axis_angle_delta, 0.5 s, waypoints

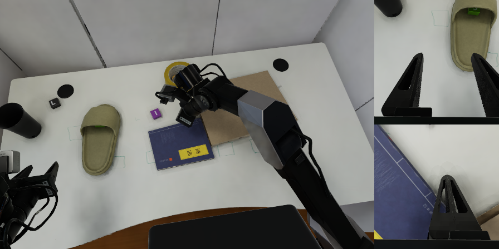R 453 -8 31, 22 37 -90, 86 -50 0, 0. L 288 346 189, 76 0 -65, 0 -100 0, 59. Camera 109 23 770, 38 -6 -92, -15 -99 0

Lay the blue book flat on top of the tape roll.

right position: -5.1 0.3 -1.2; rotation: -0.52 0.82 -0.22 0.9
left position: 0.0 -0.1 -0.1; rotation: -0.34 -0.35 0.87 0.2; gripper: 6.0
